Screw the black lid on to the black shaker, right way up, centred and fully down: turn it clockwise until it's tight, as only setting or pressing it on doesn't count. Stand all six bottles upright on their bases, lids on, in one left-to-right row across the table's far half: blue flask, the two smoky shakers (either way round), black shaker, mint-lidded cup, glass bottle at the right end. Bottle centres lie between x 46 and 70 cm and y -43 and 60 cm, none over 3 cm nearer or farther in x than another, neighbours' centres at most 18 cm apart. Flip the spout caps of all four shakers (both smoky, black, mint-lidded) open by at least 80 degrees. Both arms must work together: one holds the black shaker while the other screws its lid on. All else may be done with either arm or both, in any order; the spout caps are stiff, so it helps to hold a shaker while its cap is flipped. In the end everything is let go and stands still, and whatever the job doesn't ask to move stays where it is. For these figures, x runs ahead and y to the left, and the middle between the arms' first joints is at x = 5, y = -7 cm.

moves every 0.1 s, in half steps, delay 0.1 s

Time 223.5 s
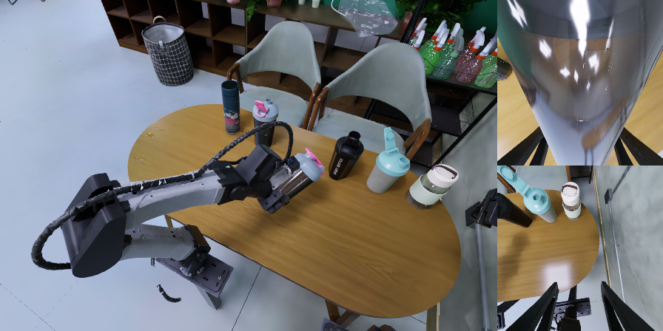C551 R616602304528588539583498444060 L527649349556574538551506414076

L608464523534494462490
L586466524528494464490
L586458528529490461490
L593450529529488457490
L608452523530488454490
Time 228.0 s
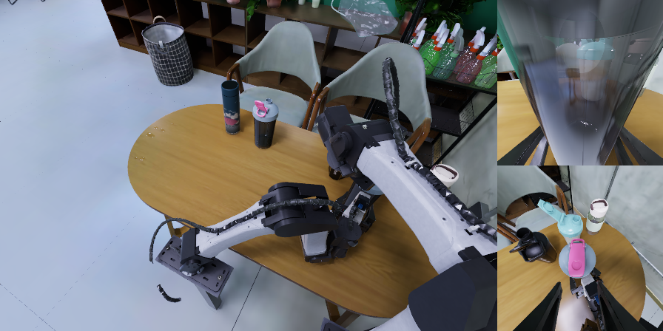C551 R580618346566567535549498413051 L591664351556497583583498444076

L494512502
L497512503
L497512503
L497510503
L497510503
L497510503
L497510503
L496510502
L496508502
L498508501
L498508501
L498508501
L498508501
L498508501
L498508501
L498508501
L498508501
L498508501
R509522511 L498508501
R521544524499502503500 L498508501
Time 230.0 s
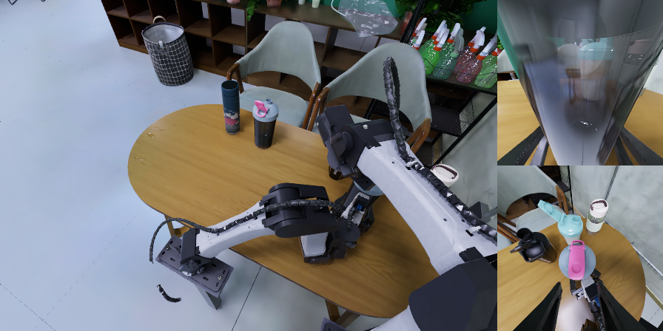C551 R580618346566567535549498413051 L591664351556497583583498444076

R526552526 L498506501
R528546529 L498506501
R521540528 L498508501
R516534526 L500506500
R512528523 L500506500
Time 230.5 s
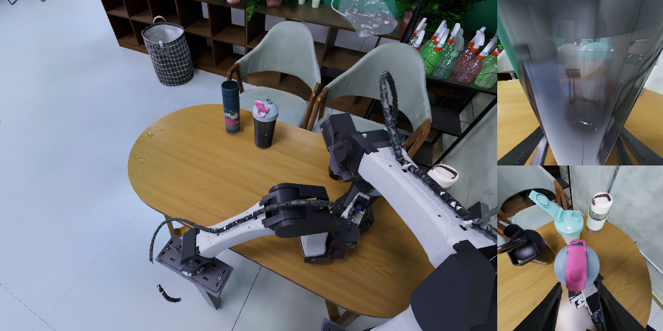C551 R583625348565567535549497413051 L591664351556497583583498444076

R512526519 L500506500
R512524517 L500506500
R511524515 L500506500
R510520513 L500506500
R509518511 L498506501
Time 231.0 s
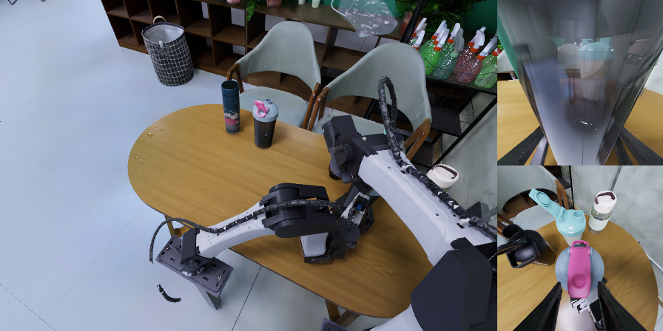C551 R584627349565567536550499413051 L591664351556497583583498444076

R508518509496502502495 L500506500
R508518509496502502495 L500506500
R508516508496502502495 L500506500
R502510506498502501495 L500506500
R500502504500500500495 L500506500
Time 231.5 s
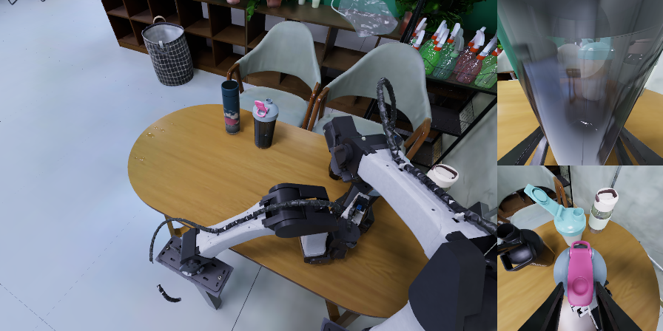C551 R585629350565568535549498413045 L591664351556497583583498444076

R499498503502500499495 L500506500
R501496502502500499495 L500506500
R500496500502500499495 L500506500
R500496500500500500495 L500506500
R500496500502500499495 L499506498
